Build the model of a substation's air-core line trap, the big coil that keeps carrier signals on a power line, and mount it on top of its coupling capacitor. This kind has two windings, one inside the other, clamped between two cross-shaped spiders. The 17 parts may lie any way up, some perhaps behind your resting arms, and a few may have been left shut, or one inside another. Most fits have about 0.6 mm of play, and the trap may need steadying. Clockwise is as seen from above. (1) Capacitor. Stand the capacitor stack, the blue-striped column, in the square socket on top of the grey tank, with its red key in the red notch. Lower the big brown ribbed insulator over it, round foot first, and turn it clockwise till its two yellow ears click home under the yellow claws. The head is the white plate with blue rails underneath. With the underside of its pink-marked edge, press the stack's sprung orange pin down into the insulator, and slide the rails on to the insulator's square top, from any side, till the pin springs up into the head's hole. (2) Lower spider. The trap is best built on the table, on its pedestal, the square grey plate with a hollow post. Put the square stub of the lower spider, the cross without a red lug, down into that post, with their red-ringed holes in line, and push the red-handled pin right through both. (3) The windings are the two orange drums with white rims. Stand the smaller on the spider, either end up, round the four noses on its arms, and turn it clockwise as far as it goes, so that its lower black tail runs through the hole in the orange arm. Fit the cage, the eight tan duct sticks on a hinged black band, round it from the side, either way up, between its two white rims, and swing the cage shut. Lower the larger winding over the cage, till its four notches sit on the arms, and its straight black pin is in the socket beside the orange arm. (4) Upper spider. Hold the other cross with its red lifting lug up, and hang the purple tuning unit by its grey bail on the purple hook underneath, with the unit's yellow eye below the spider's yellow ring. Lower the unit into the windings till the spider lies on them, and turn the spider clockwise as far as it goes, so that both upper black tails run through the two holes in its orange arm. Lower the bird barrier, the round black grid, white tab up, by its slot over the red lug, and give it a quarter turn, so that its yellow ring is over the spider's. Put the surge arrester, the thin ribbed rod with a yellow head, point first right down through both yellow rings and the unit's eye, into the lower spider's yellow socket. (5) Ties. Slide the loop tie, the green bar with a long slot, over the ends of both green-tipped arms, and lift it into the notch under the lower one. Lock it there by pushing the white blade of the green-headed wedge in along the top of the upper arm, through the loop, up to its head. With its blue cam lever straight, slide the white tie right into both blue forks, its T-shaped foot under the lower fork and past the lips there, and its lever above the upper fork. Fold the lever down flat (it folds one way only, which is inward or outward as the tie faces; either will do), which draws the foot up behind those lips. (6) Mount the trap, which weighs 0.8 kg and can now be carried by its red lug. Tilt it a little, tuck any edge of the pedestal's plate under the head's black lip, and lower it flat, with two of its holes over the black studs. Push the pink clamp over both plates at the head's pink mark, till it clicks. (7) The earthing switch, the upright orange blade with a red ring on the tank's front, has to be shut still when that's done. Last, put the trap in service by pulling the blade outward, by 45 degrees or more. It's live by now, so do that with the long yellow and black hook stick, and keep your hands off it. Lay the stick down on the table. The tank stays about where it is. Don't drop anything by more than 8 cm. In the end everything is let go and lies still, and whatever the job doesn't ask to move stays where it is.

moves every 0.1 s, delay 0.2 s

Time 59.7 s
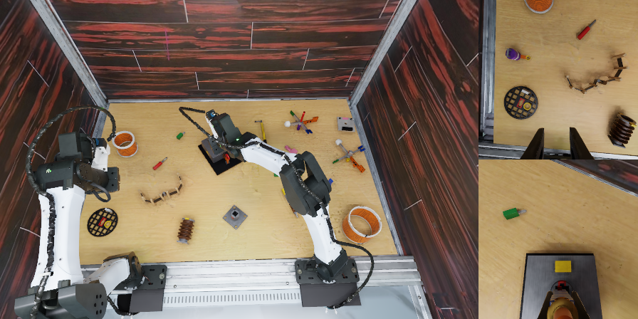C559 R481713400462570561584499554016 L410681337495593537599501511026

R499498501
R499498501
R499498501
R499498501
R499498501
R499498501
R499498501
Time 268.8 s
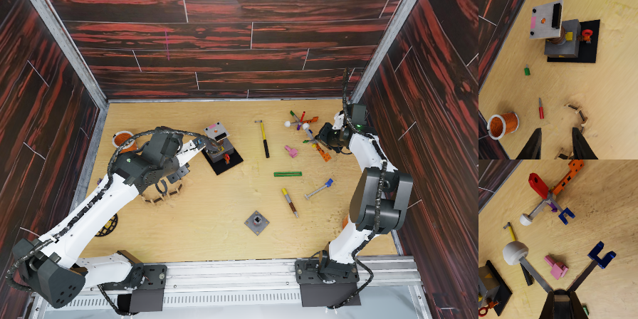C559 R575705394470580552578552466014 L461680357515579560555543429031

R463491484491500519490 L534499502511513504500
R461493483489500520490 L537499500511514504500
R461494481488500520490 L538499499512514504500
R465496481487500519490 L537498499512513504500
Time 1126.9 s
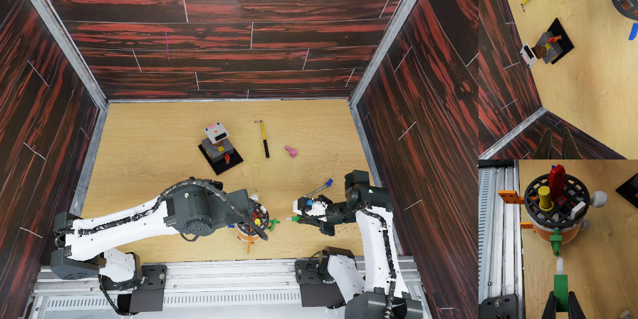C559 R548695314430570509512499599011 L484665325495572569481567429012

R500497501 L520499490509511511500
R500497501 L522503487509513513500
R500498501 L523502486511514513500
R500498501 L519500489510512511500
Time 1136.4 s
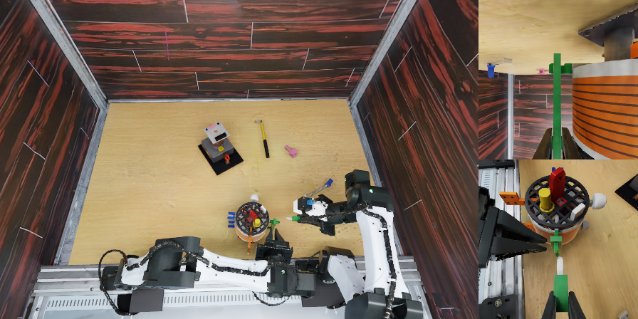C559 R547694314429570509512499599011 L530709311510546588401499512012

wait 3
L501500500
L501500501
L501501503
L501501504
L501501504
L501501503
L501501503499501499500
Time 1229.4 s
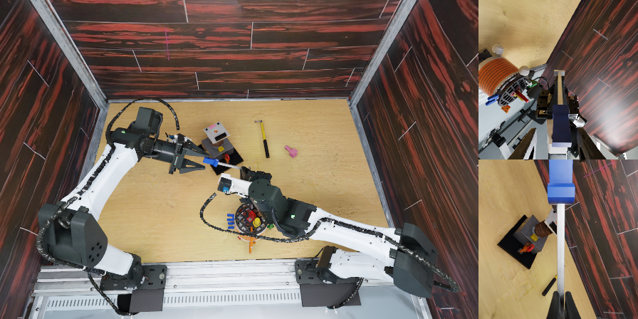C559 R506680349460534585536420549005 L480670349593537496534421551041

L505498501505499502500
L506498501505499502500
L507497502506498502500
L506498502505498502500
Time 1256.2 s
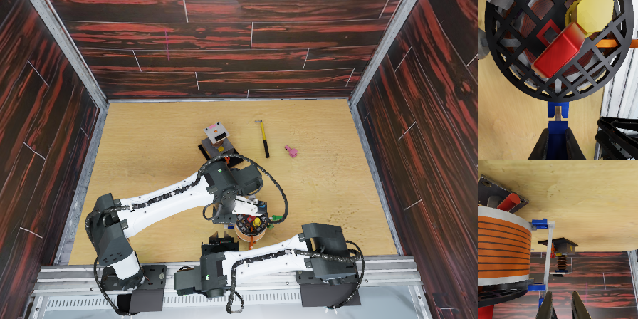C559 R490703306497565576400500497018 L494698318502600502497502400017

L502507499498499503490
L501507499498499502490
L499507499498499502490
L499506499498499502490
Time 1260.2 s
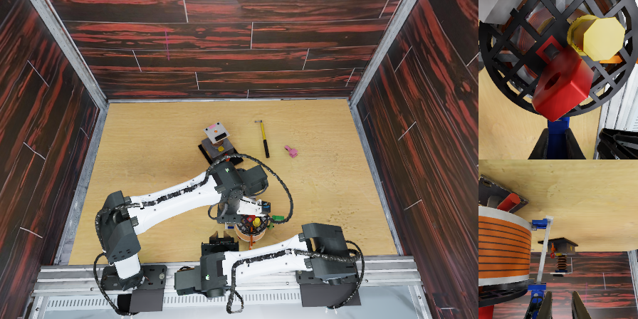C559 R490703306497565576400500497018 L496700318500600500497500400017

L501498500
L501498500
L501498500
L501498500
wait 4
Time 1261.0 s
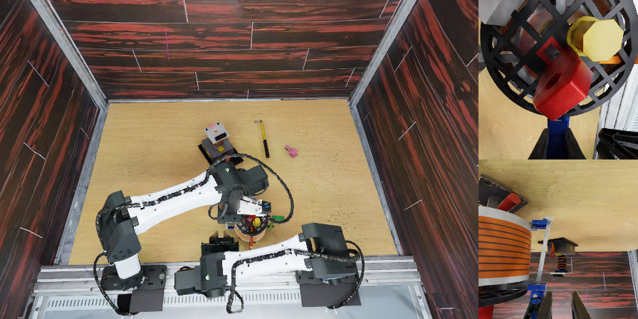C559 R490703306497565576400500497018 L497700318500600500497500400017

R498493493500501502482 L500500500
R497486487501503503483 L499501499499499501490
R494493480500507507495
R495504475499511509500
R498519476499516510500
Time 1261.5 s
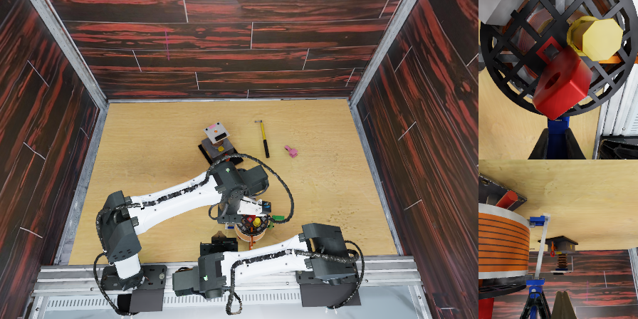C559 R489700305497565576400497499000 L497700318500600500497500400017

R499527478498520512500
R499528482498522515500
R500527485498523517500
R501521491499523518500
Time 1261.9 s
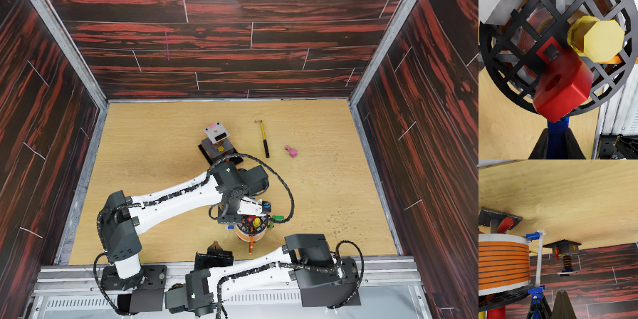C559 R486706298500564576401487511000 L496700318499600500498500400017

R502517496500524518500
R502510502500524518500
R503506507500524517500
R504500514501523515500
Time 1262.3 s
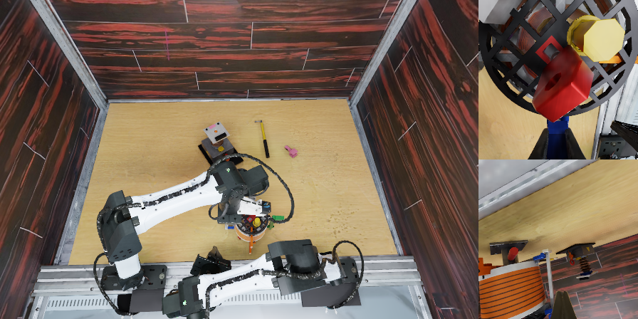C559 R485712297505564576409471531000 L496700318499600500498500400017

R505497520501523514500
R508496526501522510500
R510496530501520506500
R510498521500514503500
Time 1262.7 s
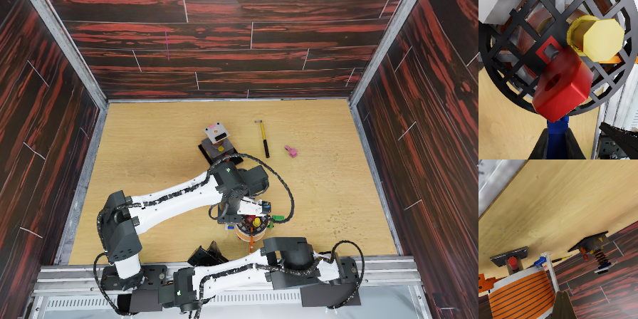C559 R484712302511565576424457548000 L496700318499600500498500400017

R511503519498510497500
R512506516497507493500
R510507513496506492500
R511510511496504492500
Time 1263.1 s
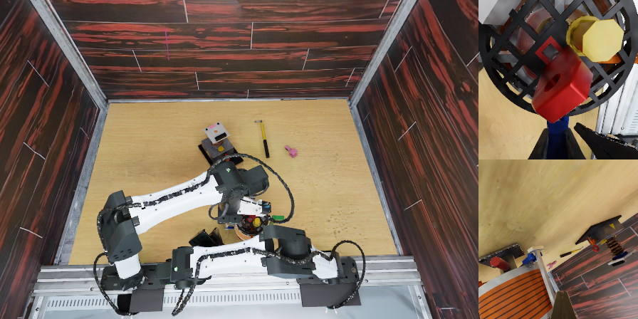C559 R486711311520564574433453558000 L496700318499600500498500400017

R511510508496502492500
R509509504496501493500
R509511503496500494500
R509512503497500495500
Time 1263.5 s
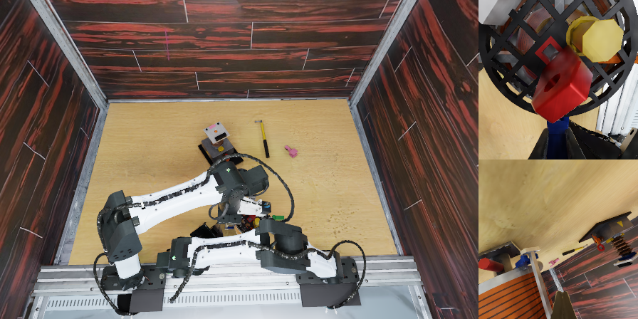C559 R487712316526564573434457561000 L496700318499600500498500400017

R508512504497500496500
R505510502497500498500
R504509502
R504509502
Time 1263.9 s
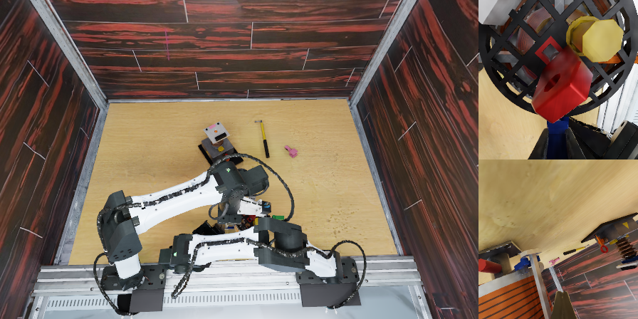C559 R489714318528564572432460562000 L496700318499600500498500400017

R504508502
R503506501
R503504499
R503503498
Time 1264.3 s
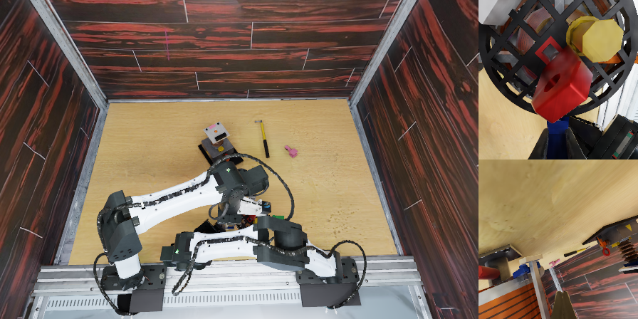C559 R490716319529564571432461562000 L496700318499600500498500400017

R503502498
R502501498
R503501498
R503501498
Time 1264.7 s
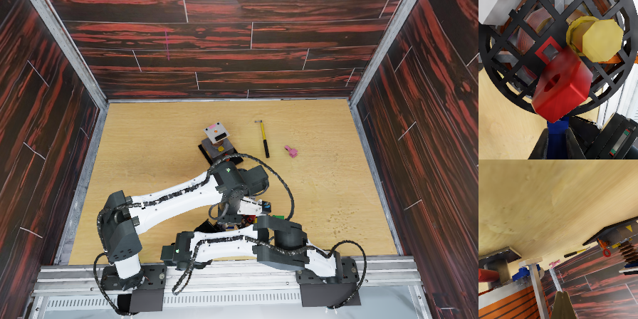C559 R490717319528564571432461562000 L496700318499600500498500400017

R502501498
R503501498
R503501498
R503501498
R503501498
R503501498
R502500498
R501499498
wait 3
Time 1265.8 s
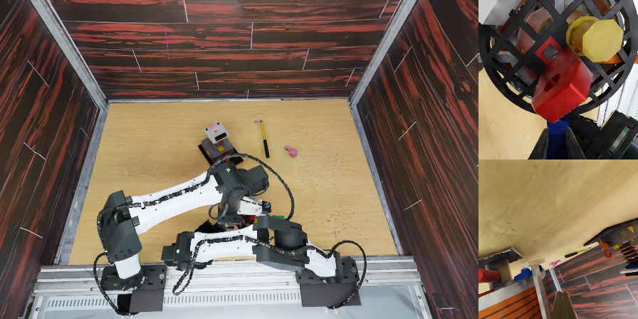C559 R490717319529564571432462562000 L496700318499600500498500400017

hold
hold
hold
R500498500
R500498500
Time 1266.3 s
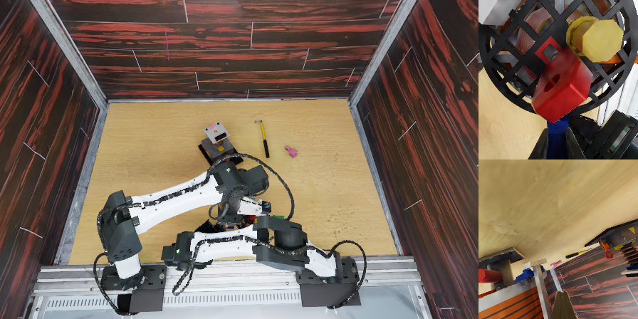C559 R490718319529565570432462563000 L496700318499600500498500400017

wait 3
R502499499
R503499498
R504500498
R504502498
R505503499
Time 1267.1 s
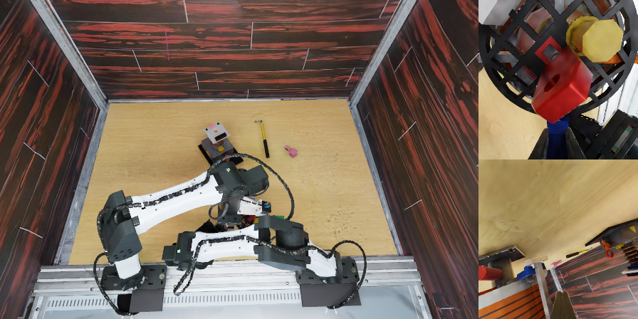C559 R491717319529565570432463563000 L496700318499600500498500400017

R504503499
R504502499
R504502499
R504502499
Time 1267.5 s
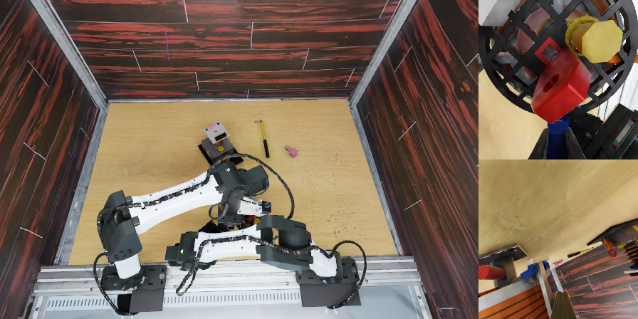C559 R493717319529565570432462563000 L497700318499600499498499400017

R503502499
R502502499
R501502499
R501501499
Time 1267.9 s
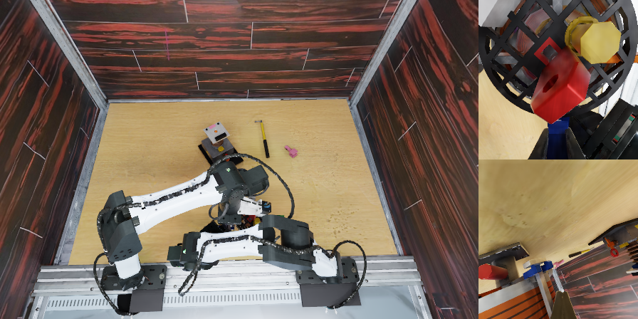C559 R494718319529565570432462563000 L497700318499600499498499400017

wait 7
L500498500501500500490
L501497500
L502496500501500499490
L502495500
L502495501501499496490
L502495502501499494490
L502495502501499489490
L503494501500500484490
L504493501500500480490
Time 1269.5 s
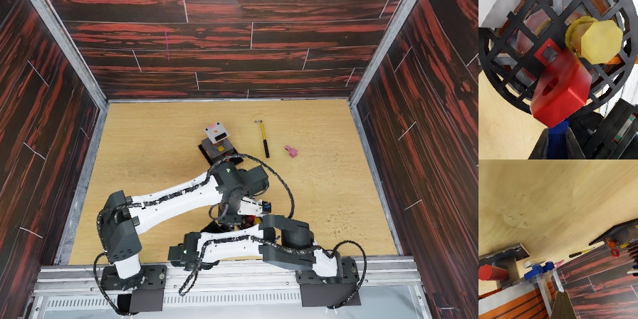C559 R495718319529565570432462563000 L497701318501600500498500400017

L504493501500501478490
L505493501500502477490
L505493501500502477490
L506492501500502478490
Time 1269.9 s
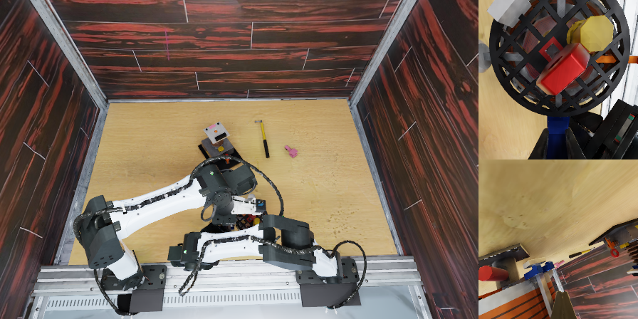C559 R494718319528565570432462563000 L496701318517599500500500400017

L506492501500502479490
L506492501500502482490
L507492501500502485490
L507492501501502490490
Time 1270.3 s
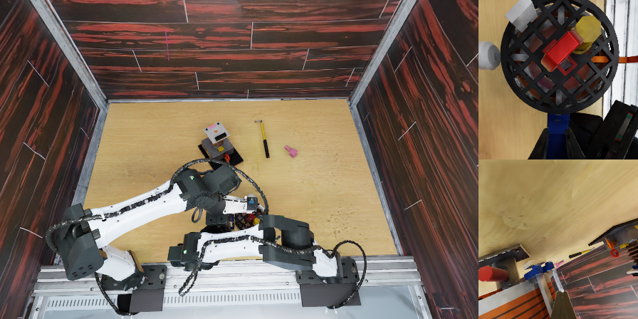C559 R494718319528565570432461563000 L496701318535594500500500400017

L507493501501502492490
L507493501501502494490
L506493501501502494490
L505493501501502494490
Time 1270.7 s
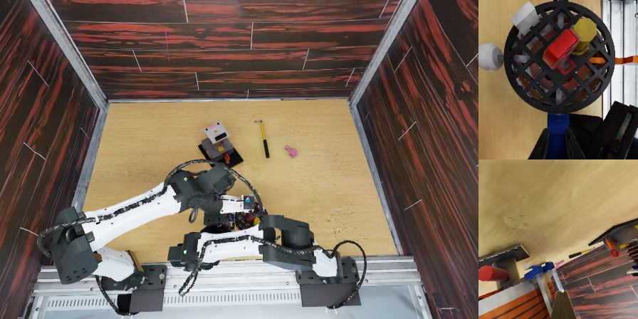C559 R494718319528565570432462563000 L496701318540592499500499400017

L505493501501502494490
L505493501501502495490
L505493500502502495490
L505493500502502495490
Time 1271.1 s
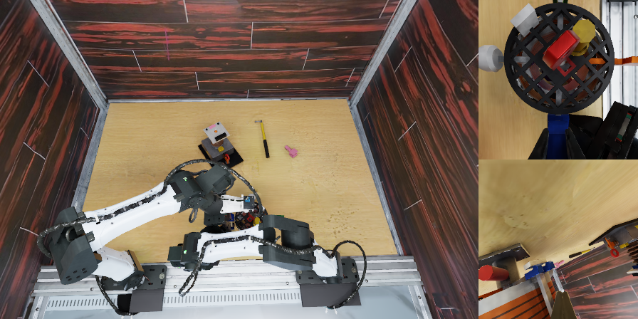C559 R494718319528565570432462563000 L496701318541591499500499400017

L505493501501502495490
L505493501502502495490
L505493501502502495490
L505493501501501495490
L505493500501501495490
L505493500501501495490
L505493501502501495490
L505493501501501495490
L505493501501501495490
L505493501502501495490
L504493501502501495490
L504493501502501495490
L504493501501501495490
L504494501501501496490
L504493501501501496490
L504493501501501496490
R496501499 L504493501501501496490
R492501498500499500500 L504493501501501496490
R491499492 L504493501501501496490
R491499486 L504494501501501496490
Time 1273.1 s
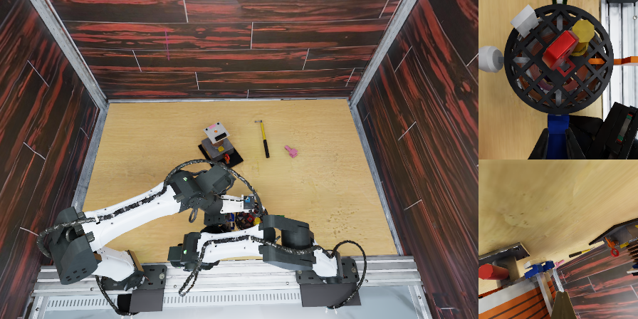C559 R495717319529565570432462563000 L497701318542591499499499400017

R490499480 L504494501502501496490
R490499476 L504494501501501496490
R491500479500500503500 L504494501502501496490
R493500483500501503500 L504494501501501496490
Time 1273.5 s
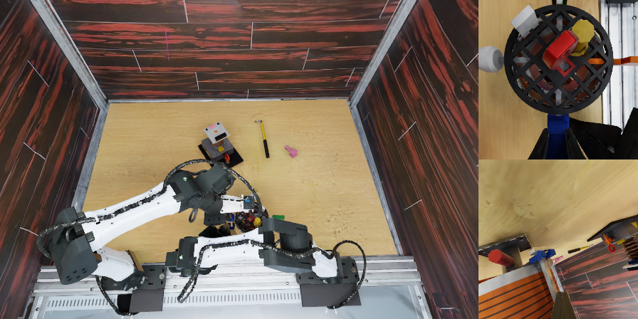C559 R494714315529564571430463562000 L497701318542591499499499400017

R495500487501500503500 L504494501501501496490
R495499488502499504500 L504494501501501496490
R495499488503498504500 L504494500502501496490
R495497488504498505500 L504494500502501496490
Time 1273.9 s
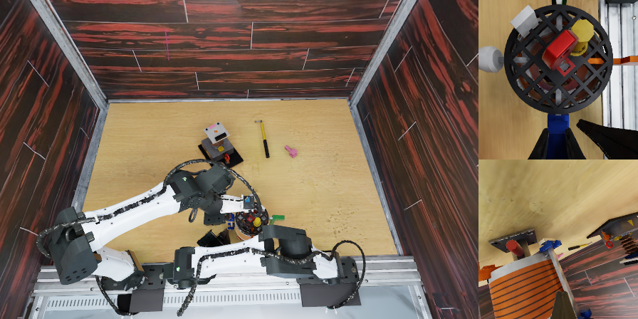C559 R494711310529563572430463561000 L496701318542591498499499400017

R496495490504497505500 L504494501502500497490
R496494492505497506500 L504494501501500497490
R497492494506496507500 L504494501501500497490
R497489495507495508500 L504494501501500497490
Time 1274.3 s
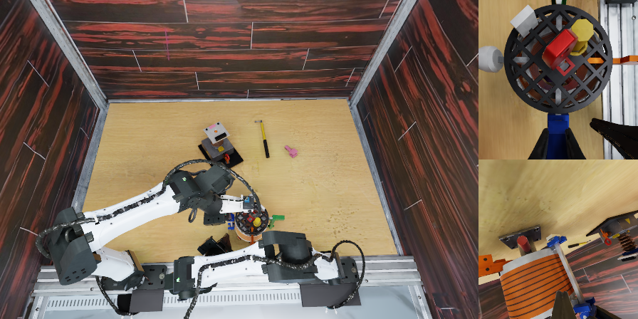C559 R494710306528562574429462559000 L496701318542591499498499400017

R497485493508493509500 L504494501501500497490
R497482491510492510500 L504494501501500497490
R500478487512489512500 L504494501501500497490
R502474485514487513500 L504494501501500497490
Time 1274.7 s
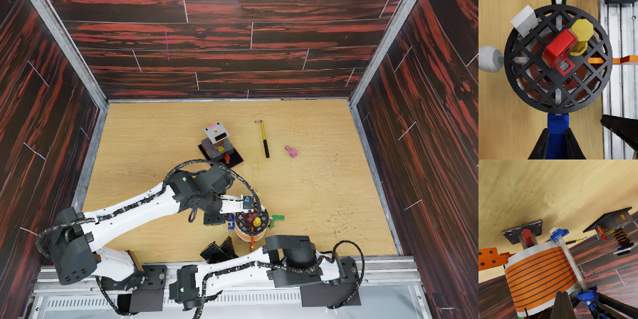C559 R496708303524558578427458554000 L496701318542591499498499400017

R505471486516484514500 L504494501501501497490
R505469487516481514500 L504496501501501497490
R504477500514483506500 L504497501
R501484510510486500500 L504497501
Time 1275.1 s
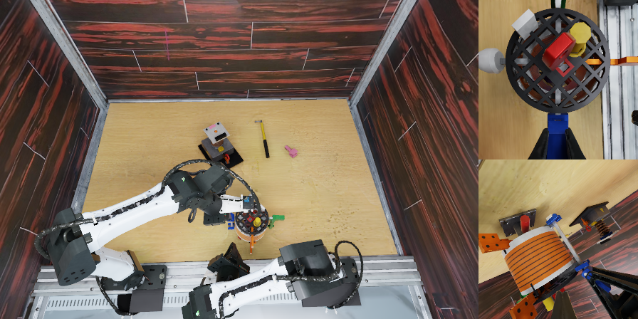C559 R500702297508550586424447538000 L497700318543590499498499400017

R496492514507489497500 L504497501
R493498515504492496500 L503497501
R489501511502494498500 L503497501
R488503510500495498500 L503497501
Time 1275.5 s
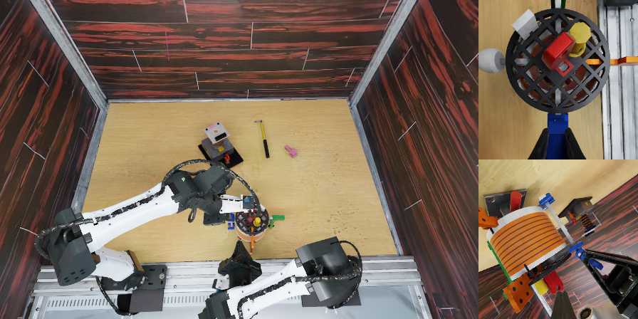C559 R504697298499543590418448524000 L497700318543590499498499400017

R489504509500495498500 L503497501
R490504506500496500500 L503497501
R489503506500496501500 L503498501
R489503507500496501500 L503498501
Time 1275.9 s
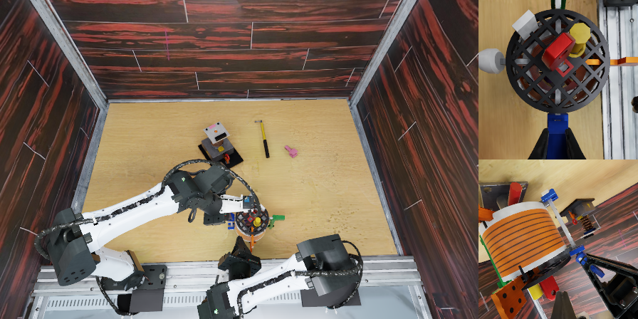C559 R504697301501543590413455522000 L497700318544590499498499400017

R490503506500497502500 L502498501
R490502504500497504500 L502498501
R489501502501497505500 L501499501
R490501501501497506500 L501498501
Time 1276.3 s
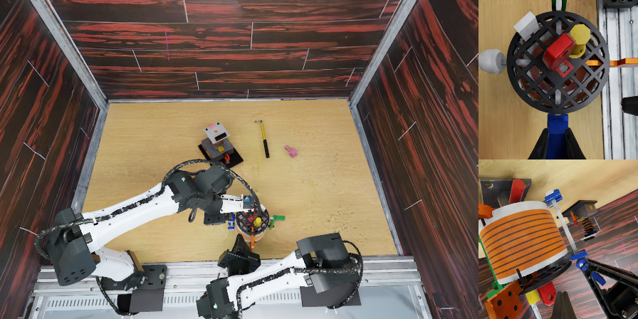C559 R504698303502543590411459521000 L497700318544590499498500400017

R490500501501497506500 L501498501
R490500501501498507500 L501498501
R489500501501498507500 L501499501
R489500501501498507500 L501499501
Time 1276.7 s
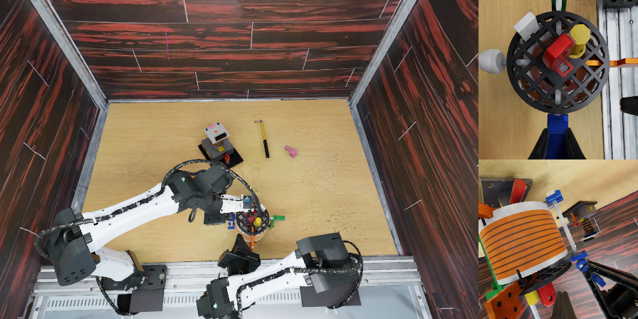C559 R504698303502543590411460521000 L497700318544590499498500400017

R489500501501498507500 L501498501
R490500501501498507500
R489500501501498507500
R490500501501498506500
R491500501500498506500
R492500501500498505500
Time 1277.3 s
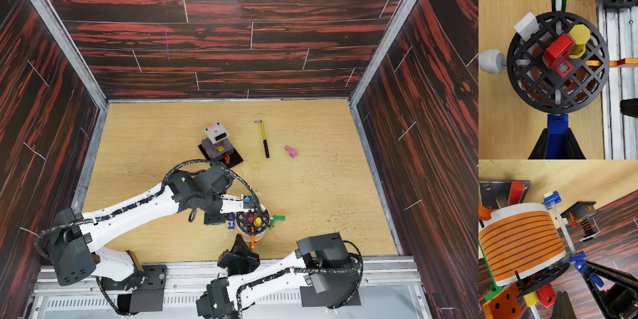C559 R503698303501543590411459520000 L497700318544590499498500400017

R492500501500498505500
R493500501501499505500
R493500501501499505500
R493500501501499505500
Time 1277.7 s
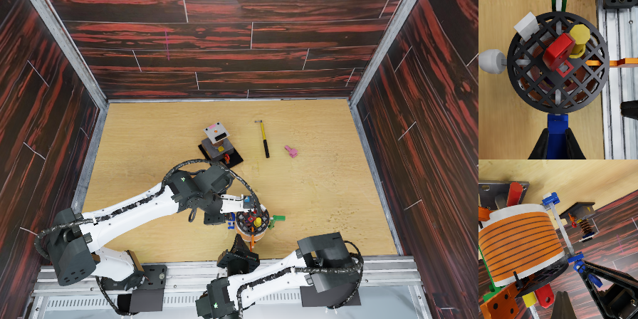C559 R503698303500544590411459520000 L497699318545590499498500400017

R493500501501499505500
R493500501501499505500
R493500502501499505500
R493500501501499505500
R493500501501499505500
R493500501501499505500
R493500501501499505500
R493500501501499505500
R494500501501499505500
R495500501500499503500
R498500501
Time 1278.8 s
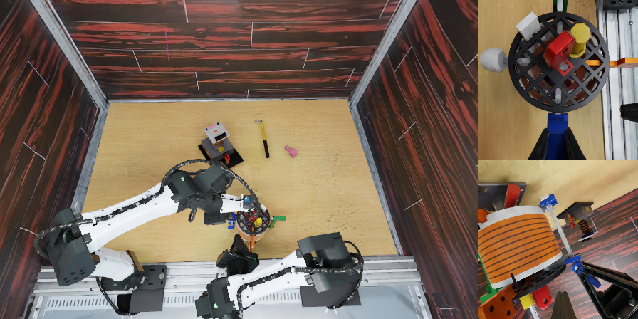C559 R502698303499543590412457519000 L497699318545589499498500400017

hold
hold
hold
hold
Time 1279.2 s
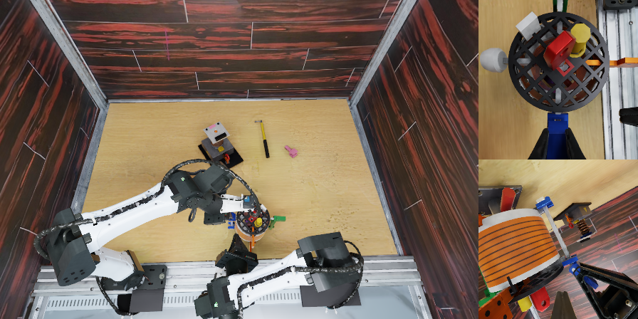C559 R501698303498543590413455519000 L497699318545589499498500400017

hold
hold
hold
hold
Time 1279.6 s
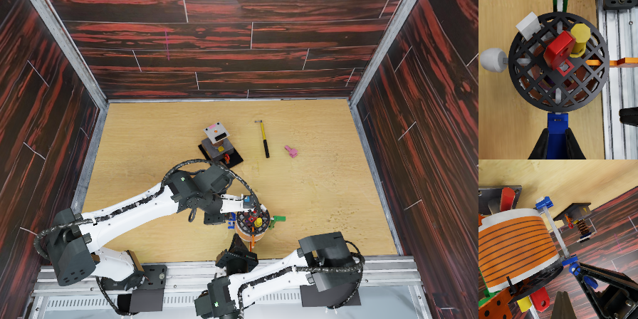C559 R501698303498543590413455519000 L497699318545589499498500400017

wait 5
L501500500500500496490
L501500500500500492490
L501501500499501487490
L501501499499501485490
L503501499499502482490
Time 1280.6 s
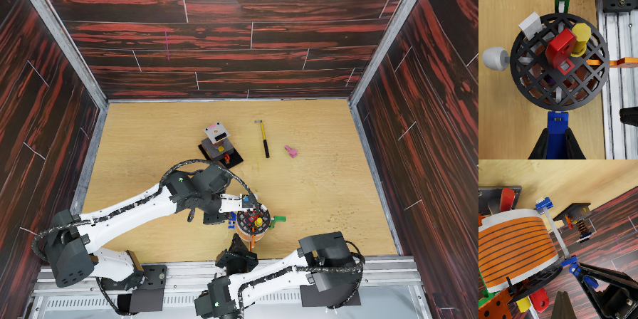C559 R501698303497543590413455519000 L497699318548588499498500400017

L505501499500502480490
L506501498500502479490
L507501498500503478490
L507501499499503478490
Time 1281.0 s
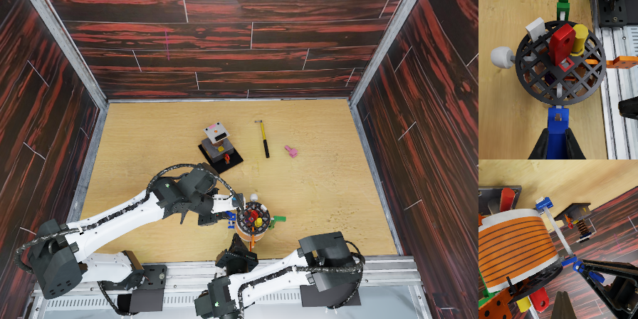C559 R501698303497543590413455519000 L496699318562579499499500400017

L507501499499503478490
L507500499499502479490
L507499499499502480490
L506499499499502480490
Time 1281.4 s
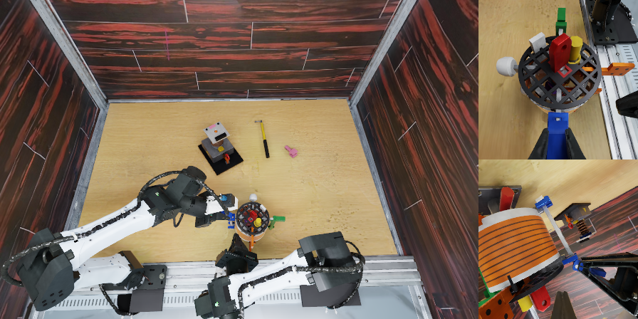C559 R501698303497543590413455519000 L496700318576565499498501400017

L505499499498502481490
L505499499499501483490
L504498499499501485490
L504499499499501488490
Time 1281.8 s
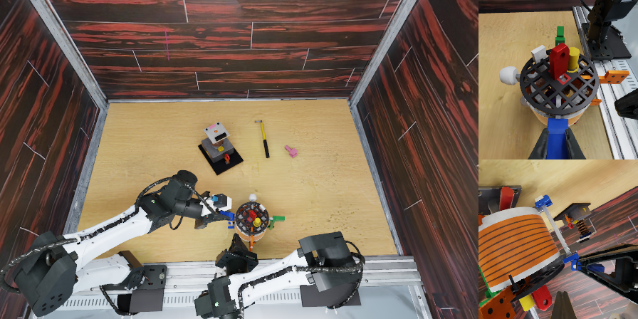C559 R501698303497543590413455519000 L497700318587550498497501400017

L503499499499501489490
L502500499499501493490
L502502499499501495490
L502502499499501497490
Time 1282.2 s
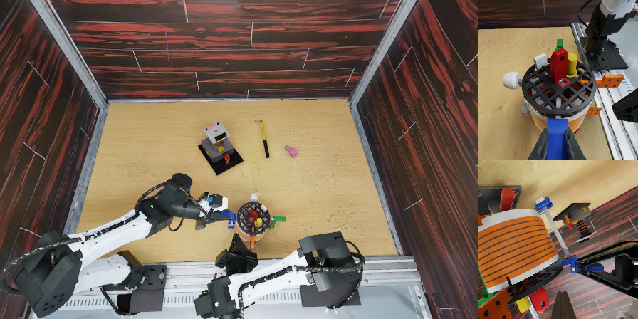C559 R501698303497543590413455519000 L497699318591540498497501400017

L502502499499501497490
L502502499
L502502499
L502502499
